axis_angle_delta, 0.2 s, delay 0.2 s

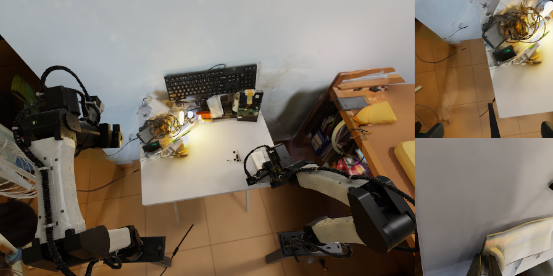R 266 -205 16, 41 11 -90, 86 27 43, 8. L 275 355 301, 47 -1 -88, 1 -100 2, 94. Camera -106 37 848, 56 0 -83, -3 -100 -2

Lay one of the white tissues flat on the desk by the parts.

right position: 0.9 0.7 1.5; rotation: 0.32 -0.95 0.03 5.9; gripper: 2.4
left position: 0.0 0.0 0.0
